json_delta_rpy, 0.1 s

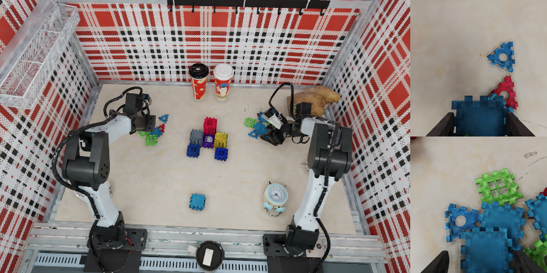R 461 -253 24, 37 63 -69, 85 -53 -3, 64. L 459 258 67, 57 -9 -82, -12 -99 2, 49. Camera -169 -8 942, 54 2 -84, 4 -100 0

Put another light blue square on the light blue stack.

{"right": {"position": {"x": 0.2, "y": -0.5, "z": -0.7}, "rotation": {"roll": -0.2, "pitch": 0.1, "yaw": -0.1}, "grip": 0.71}, "left": {"position": {"x": 8.4, "y": 8.3, "z": -6.3}, "rotation": {"roll": 0.3, "pitch": 0.2, "yaw": 0.1}, "grip": 0.40}}
